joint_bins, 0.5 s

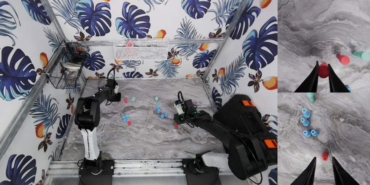R joints 17 72 40 -30 -1 1, 281 -217 87, 44 15 -88, 27 -96 -3, 40. L joints -8 118 84 -30 5 -4, 477 223 58, 42 -13 -90, -11 -99 9, 25. Camera -130 45 881, 63 0 -77, -1 -100 -2

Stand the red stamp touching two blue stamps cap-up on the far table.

128 134 120 141 128 129 110 128 131 116 146 126 131 52
